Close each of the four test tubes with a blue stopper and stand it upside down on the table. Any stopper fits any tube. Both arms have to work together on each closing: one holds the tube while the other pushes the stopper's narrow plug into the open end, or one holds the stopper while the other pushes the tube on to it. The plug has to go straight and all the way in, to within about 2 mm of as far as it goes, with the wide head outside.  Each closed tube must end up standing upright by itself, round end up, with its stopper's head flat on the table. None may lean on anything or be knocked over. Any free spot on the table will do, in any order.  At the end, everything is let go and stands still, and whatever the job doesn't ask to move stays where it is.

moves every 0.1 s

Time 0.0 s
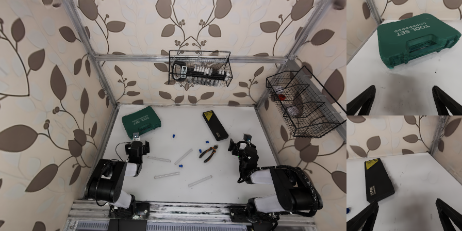C552 R594705364517530594598499482093 L437716366480551584598509518092

R498503498495496495500 L502501498497502499500
R496505496490492490500 L503501497493503499500
R493504494487488486460 L506500497491505499460
R490499494486485483460 L508495500490505498460
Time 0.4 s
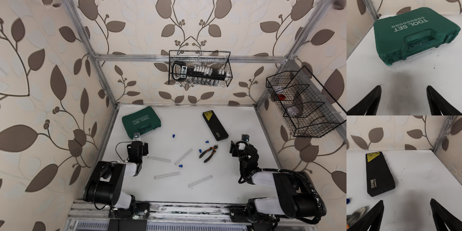C552 R592706362513537592599491489064 L438717365483556581598509515063

R488498494485484482462 L510493502489506498463
R486500492483483481482 L512494502488506498483
R484502491482482481490 L514495502487506498491
R482503489481482480500 L517497502486506499500
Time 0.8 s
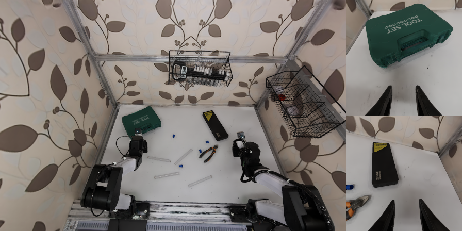C552 R589704361507547588597475506036 L441714367487564576599509509037

R478504487482481480500 L519497502486505499500
R476505486482481481500 L522498502486505498500
R476505485483481481500 L522501502485504498500
R476504485484481481500 L522505502484504498500
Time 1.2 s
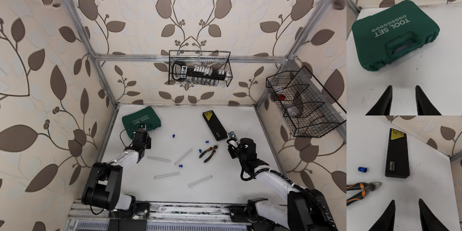C552 R581704359500560580588462529036 L448711370493571570600508502037

R475503484486481481500 L524507502483504498500
R475502484486481481500 L525506502484503498500
R476502484487481481500 L526505502484503499500
R477503485487482481500 L527505502484502499500
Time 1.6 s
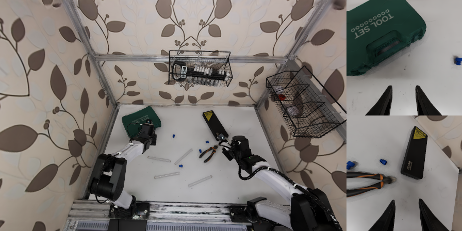C552 R570704355493569572573454551036 L457711373497580560600507496037

R477506484487482480500 L527505502484502499500
R477509483486482480500 L526506501484502499500
R477508483487481480500 L526507500484502499500
R477507483488481481500 L526507500484502500500
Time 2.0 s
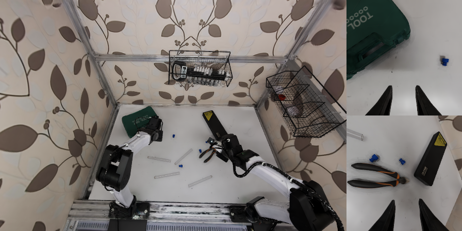C552 R560706351491578561552451570036 L467712376500586550599505491037

R477506483488481481500 L526507500484502500500
R477506483488481481500 L526507500484501500500
R478506484488480481500 L524507499483501500500
R480507483489480481500 L524508498483501501500
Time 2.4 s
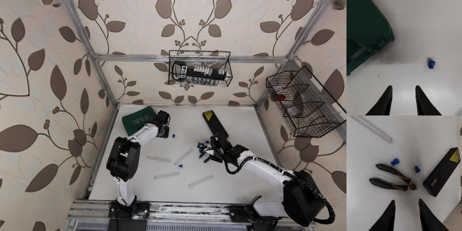C552 R550707347492586551529453583036 L476712380502592540599503487037

R481507483489480481500 L522509497483501501500
R481507483489479481500 L522509495482501501500
R482506484488479481500 L520510494482501502500
R483506484488478482500 L518510493482501502500
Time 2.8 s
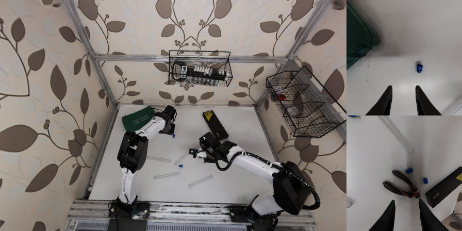C552 R542709344494590542507458591036 L484713383503595530599502484037

R485506483488478482500 L516511492481501503500
R487506482488477482500 L515511491481501503500
R487505482488477482500 L513511491481501503500
R488505483488477482500 L510512489481501503500
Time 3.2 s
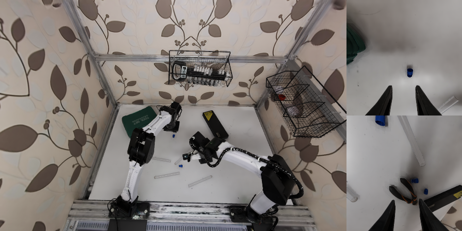C552 R534710341499595533479468592036 L491715386503598518598501482037

R490505484487476482500 L508512489480501504500
R493505485487478483500 L505512489481500504500
R499504486489482486500 L502511485483500504500
R502504486489483486500 L498512480485500505500
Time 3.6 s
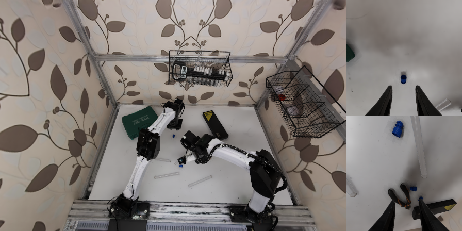C552 R529710340504596526459478588036 L495717389502600509598499481037

R503503486489484487500 L496510480487500504500
R500503488489483487500 L497510484490500504500
R502503488490487490500 L498509486492500503500
R503503487490487489500 L497508487493500503500
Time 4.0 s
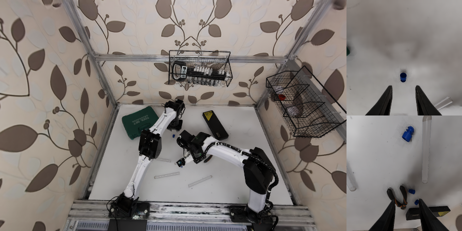C552 R527711340508597523447485584036 L495718388501600504598500481037

R503503487489486489500 L498506488494500502500
R501503487490486489500 L498505489494500502500
R504503487491489490500 L498505490494500502500
R507503487492493492500 L498505490495500502500
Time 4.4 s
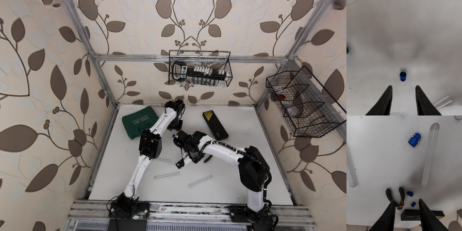C552 R525711339511598519438492578036 L495718387500600502598500481037

R509502489493495493500 L497506490495500502500
R508501490494497494500 L498504492496500502500
R508502491495497495500 L498501495
R508502491495498495500
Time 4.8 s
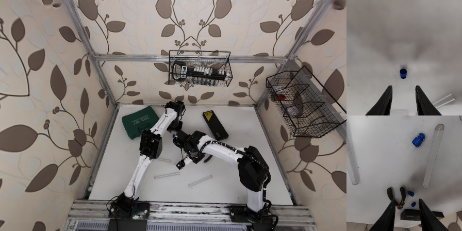C552 R525711339513598517436495577036 L494719384498600498598501480037

R507502492495498496500
R505502493496499497500
R503500496498499498500 L500500502
R501499498 L501500502
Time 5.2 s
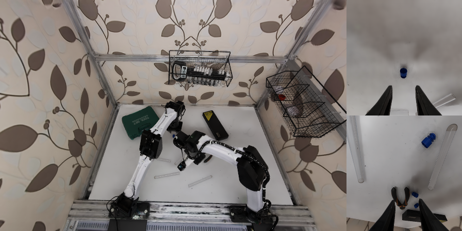C552 R527712337516598514435500576036 L494719384498600498598501480037

hold
hold
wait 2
L499508502
L499514502
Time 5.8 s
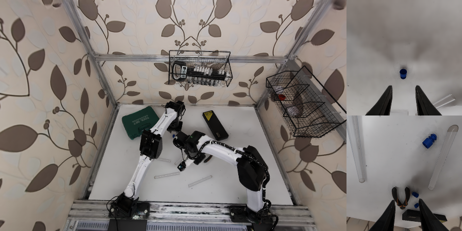C552 R527711336516598514435500576036 L494720385499600498598501480037

L499519502
L499516503
L501507505503501498500
L501504505503501498500
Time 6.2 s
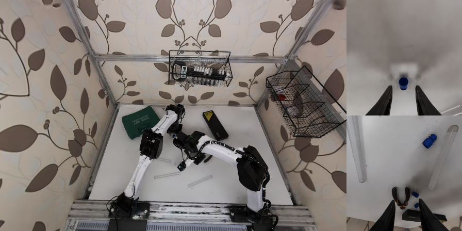C552 R527711336516598514435500576036 L494727384497600496598502480037

L501502505503501498500
L502499505504501498500
L502500504503501498500
L502500503503501499500
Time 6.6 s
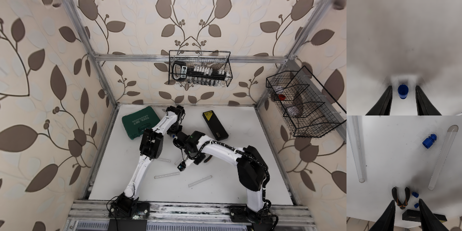C552 R527711336516598514435500576036 L494730384498600496598502480037

L501499504503501499500
L501498503503501499500
L500498503
L500498503
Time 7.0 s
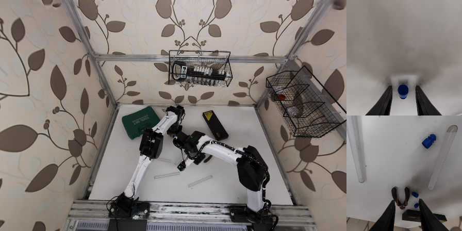C552 R527711337516598514435500576036 L494730384498600496598502480037

L500498503
L500498503
L500498502
L500498502
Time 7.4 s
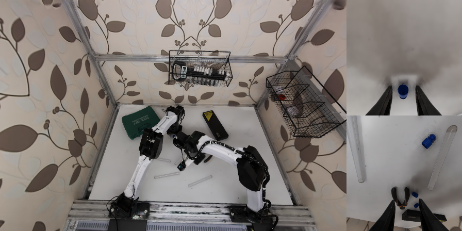C552 R527711337516598514435500576036 L494730384498600497598501480036

L501498502
L501498502
L501498502
L500498502
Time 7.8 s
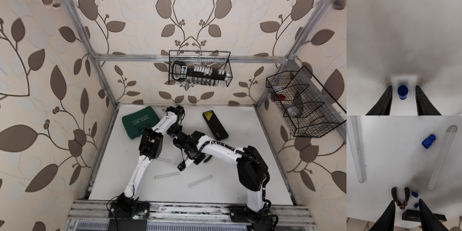C552 R527711337516598514435500576036 L495730385499600498598501480036

hold
L499499497
L499499497
L499499497
L498499497499500500463
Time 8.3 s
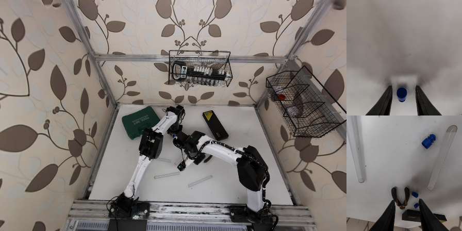C552 R527711337516598514435500576036 L495730385500600499598500480025

L498499497499500500463
L499499497499500500486
L499499498499500501487
L499499498499500501487
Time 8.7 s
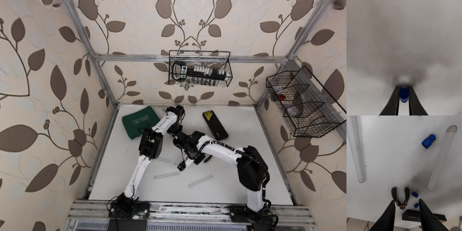C552 R527711337516598514435500576036 L495730385500600499598500479014

L499499499499500500487
R502495498 L499487499
R504490497 L501475501
R508491492 L502476503501480499490
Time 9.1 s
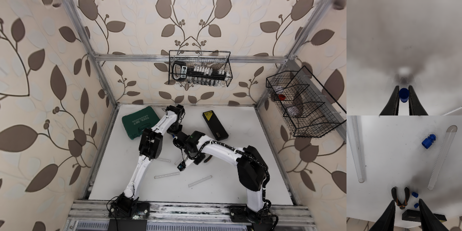C552 R527711337516598514435500576036 L495726385499600498598501480014

R513492487 L502484503501460499490
R519497482500499500500 L499498498498443500490
R522502479 L499504497498433500490
R521506481 L500503500499429499490
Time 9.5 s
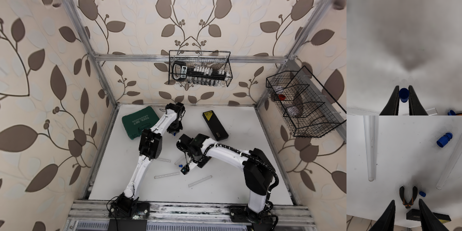C552 R531711332517598513434501575036 L495723384500600498598501520014

R517508483 L501503501499426499490
R514507486 L492504496499445499490
R512506488501499502500 L484504491500465500490
R510505490 L477502488501481500490
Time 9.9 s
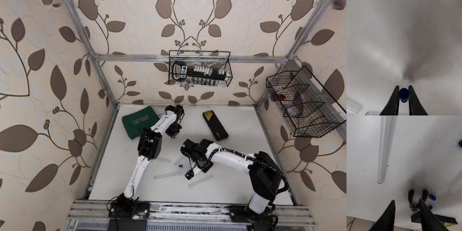C552 R537714327517598513434502575036 L493726379498600492572507569014

R510504491 L475492497505489498490
R507502494 L485494508508493496490
R504500496 L493503513508495497490
R502499497 L501511512506497498490
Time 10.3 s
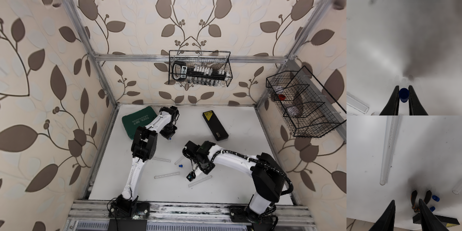C552 R538715325516598514434501575036 L487725378500600495568504573014

R503499497 L503513509504498499490
R504499497 L502510508503498499490
R504499497 L501509506502498499490
R503499497 L501509504
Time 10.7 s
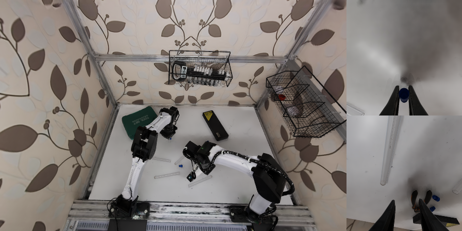C552 R538715325516598514434500575036 L488727380501600497568501573014

R502499498 L500509503
L500507502501498500519
L500507502500498500519
L500507502500498500515
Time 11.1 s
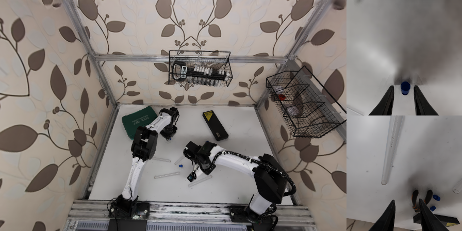C552 R539715325516598514434500575036 L488728379501600497568501573031

L500505503
L500505502
L500505502
L499496500
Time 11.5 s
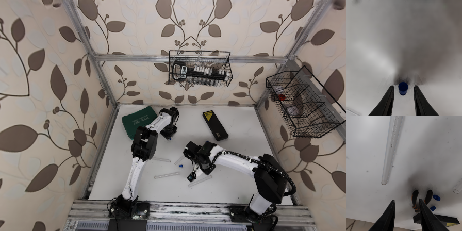C552 R539715325516598514434500575036 L488728380502600499567500574031

L499489499
L499488499
L499483499
L499482498
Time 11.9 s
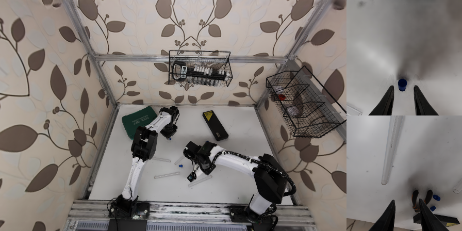C552 R539715325516598514434500575036 L488726381502600499567500574031

L499481498
L498485498
L498488497
L498490497
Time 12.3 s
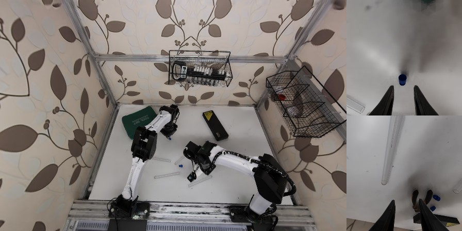C552 R539715325516598514434500575036 L488723380502600498567500574031

L499491498500524501500
L499491499501547501500
L499492499501568501500
L499492499501579501500
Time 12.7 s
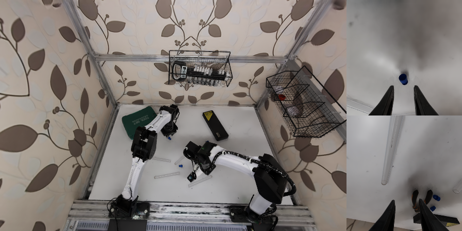C552 R539715325516598514434500575036 L487723380501600498590500543031

L499492499501584501500
L499492499501587501500
L499492499501588501500
L499492499501589501500
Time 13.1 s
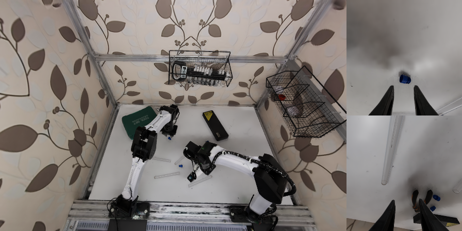C552 R539715325516598514434500575036 L486723380499600498594500466031

L499492500501589501500
L499492500501590501500
L499492500501590501500
L499492501501590501500
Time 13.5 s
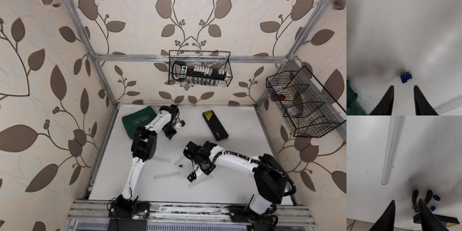C552 R539715325516598514434500575036 L485723381498600499547500412031

L500492501501589500500
L500492501501589500500
L499491503503570504500
L497490505505552508500
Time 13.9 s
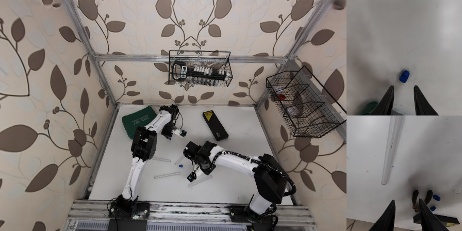C552 R539715325516598514434500575036 L485723382497600501470500404031

L497490506508536512500
L498490505510528513500
L500492503510523513500
L501490504511520511500
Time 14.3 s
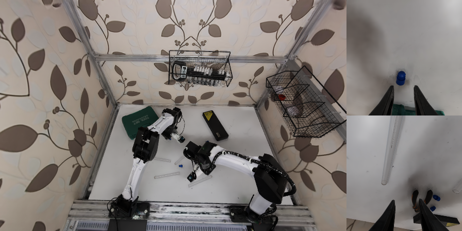C552 R539715325516598514434500575036 L483725382486599507444498417031

L501487507510515507500
L500485508508510504500
L501484508506506501500
L502484506505504500500
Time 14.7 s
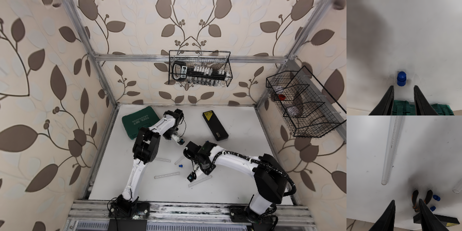C552 R539715325516598514434500575036 L483726384480597515436499423031

L502485503504504499500
L503485502503504499500
L502487501503503499500
L502491501
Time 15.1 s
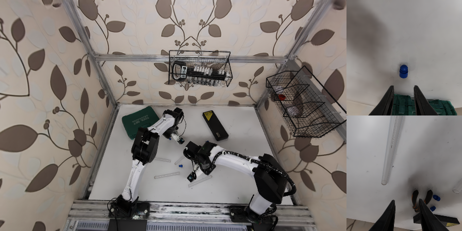C552 R539715325516598514434500575036 L483722384482597518434502425031

L502497500
L501502499
L500503499
L500503499
L500503499
L500503499
L499503499
L499502499
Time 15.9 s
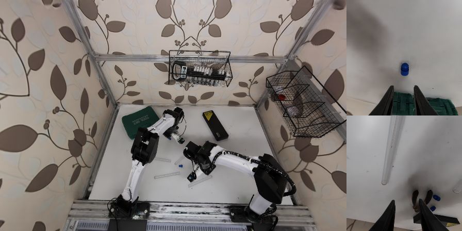C552 R539715325516598514434500575036 L484721384482597519433502426031

L500502499
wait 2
L501507500499501500500
L501511499499502500500
L501515499499503500500
L501516499499504501500
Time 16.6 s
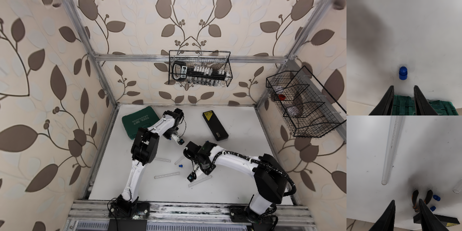C552 R539715325516598514434500575036 L483724384482597519433501426031

L502511501500503500500
L503510502
L502511501
L501513500
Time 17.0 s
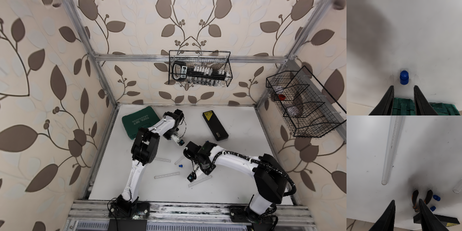C552 R539715325516598514434500575036 L484725384483596520432503427031

L500514500
L500512500
L500509501
L500509500
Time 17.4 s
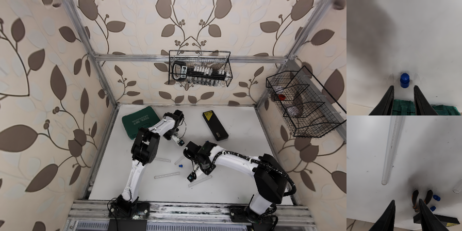C552 R539715325516598514434500575036 L484726384483596520432503427031

L499509499
L499509499
L499509498
L499509498
L499508498
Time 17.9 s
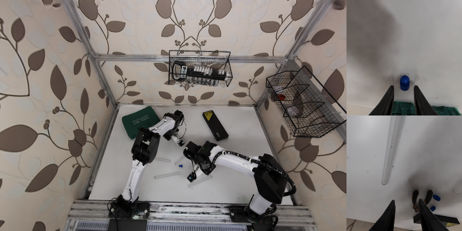C552 R539715325516598514434500575036 L484727384483596520431503428031

L500505499
hold
hold
hold
hold
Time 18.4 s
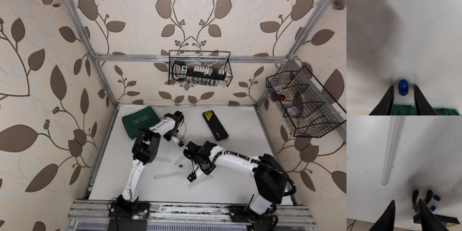C552 R539715325516598514434500575036 L484729384482597519431501428031

L500499501500500500468
L500499501500500500468
L500499501500500500487
L500499501500500500487
L500499501500500500487
R500499500501508502500 L500486501
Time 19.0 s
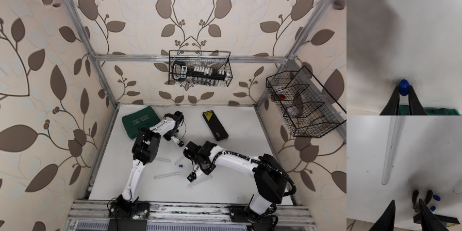C552 R539715325516598514434500575036 L484729384482597519431501428014

R500497499502516504500 L501474500
R499496499502523506500 L501472500502497498490
R499495498502527507500 L500475498503494497490
R498497498501529507500 L500477496504491496490
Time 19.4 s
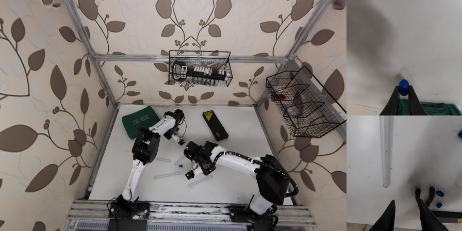C552 R538714324514598513448495586036 L484725385482597519432502427014

R498498498501530507500 L501474497506489494490
R497499498501530507500 L502472497507488492490
R497499499501531507500 L504472497508487491490
R497499499501531507500 L506474498509487490490
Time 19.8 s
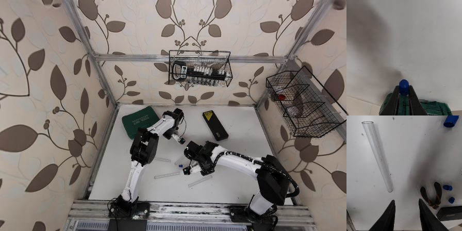C552 R537714323512599511469493595036 L484722383483596520438506422014

R497500499501532507500 L507476499509486490490
R497501498501532507500 L508477499509486490490
R497502498501532507500 L509477500509487489490
R496502498501532507500 L509477499509487489490
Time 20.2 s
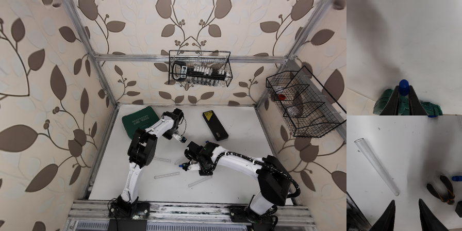C552 R537714321510599508501492600036 L485720382486596524448513415014

R494502499501532508500 L509477499509487488490
R493503500501532508500 L509478499509486488490
R492503500501532508500 L509479498509486488490
R491503500501532508500 L510479499509487488490
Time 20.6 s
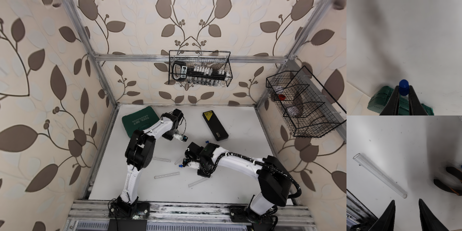C552 R536715319508600505529493595036 L486718380489596526459520411014

R491503500501532508500 L510479499510487488490
R490503499501532508500 L510479499510487487490
R490503500501532507500 L510479500510487487490
R490503500501532507500 L511479501509487487490
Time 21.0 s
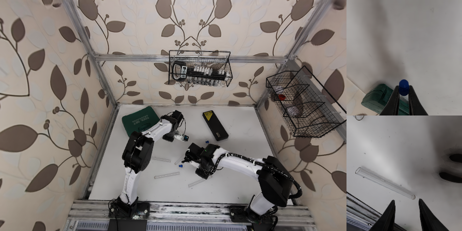C552 R535716318505600503556495583036 L486717378493595529470526408014

R489502499501532507500 L511480501509487487490
R489503498500532507500 L510481500509487486490
R488502498500532507500 L509481499509487486490
R488502499500532507500 L509480500509487486490
